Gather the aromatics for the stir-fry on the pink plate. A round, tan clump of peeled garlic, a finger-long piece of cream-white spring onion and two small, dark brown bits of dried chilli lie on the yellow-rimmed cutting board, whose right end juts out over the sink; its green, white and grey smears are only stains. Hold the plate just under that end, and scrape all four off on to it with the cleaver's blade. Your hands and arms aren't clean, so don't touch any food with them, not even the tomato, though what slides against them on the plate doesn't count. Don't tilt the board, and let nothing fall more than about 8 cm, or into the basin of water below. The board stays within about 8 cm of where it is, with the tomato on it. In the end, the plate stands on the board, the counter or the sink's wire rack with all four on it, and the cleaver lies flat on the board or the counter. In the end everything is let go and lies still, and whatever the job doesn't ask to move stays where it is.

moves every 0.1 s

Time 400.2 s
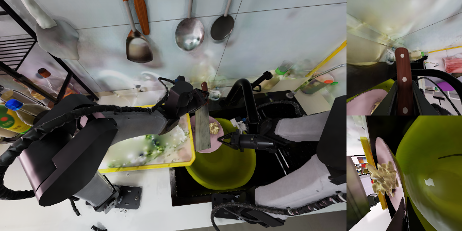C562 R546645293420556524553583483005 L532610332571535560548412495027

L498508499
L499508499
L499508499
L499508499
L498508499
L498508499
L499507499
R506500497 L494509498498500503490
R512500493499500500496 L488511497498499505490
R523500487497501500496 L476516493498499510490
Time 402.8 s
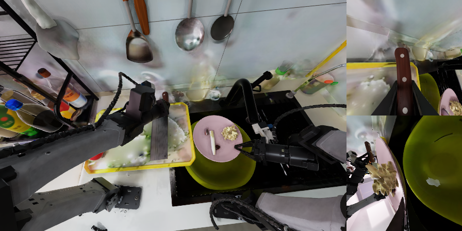C562 R553625279423556530551583477005 L487617325539564566586448499027

R463499495501504500496 L458528480494501520490
R464499500503505499496 L456528479494501520490
R465500505504507500496 L455529478493501521490
R469500506504507500496 L458529479493501520490
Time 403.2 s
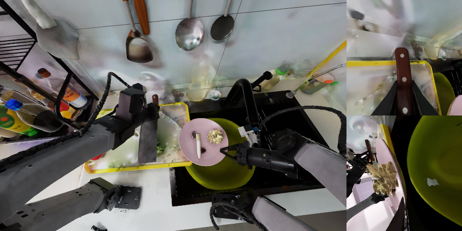C562 R539625276424557531553582479005 L476619323529568567592461500027

R468498511506509500496 L456528479493501521490
R468496520507511499496 L454529477493501522490
R473494523509511498496 L458528478493501520490
R477489533510515500496 L459527478492501520490
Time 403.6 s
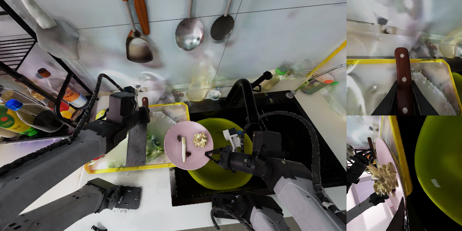C562 R525626273424556532553583481005 L464621320517571568597474502027

R481485544511521500496 L460526478492501519490
R479481551515524499496 L458526478492501519490
R475474554517526502496 L460528477492501519490
R475468560518530505496 L464530477491502518490
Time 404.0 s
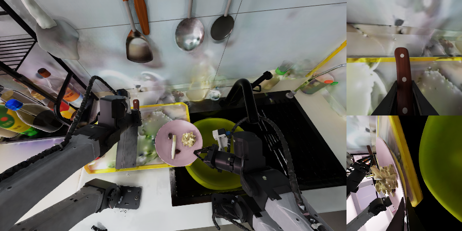C562 R515628276428559536553581474005 L454623318507572569599487504027

R476463563520531507496 L469530478491502517490
R479468560520531507496 L476530481492503513490
R482475555519530507496 L482529485494503511490
R491480547518526506496 L489525489496503508490
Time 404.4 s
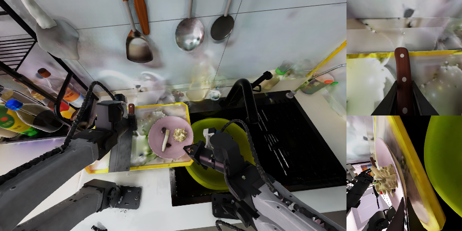C562 R506630280433561542551579466005 L448627316501574567600495504027

R501486539516523504496 L493523491496502506490
R509490532514519502496 L495521492495502505490
R511493528512517500496 L495521491494501504490
R512496524511515499496 L495521489494501504490
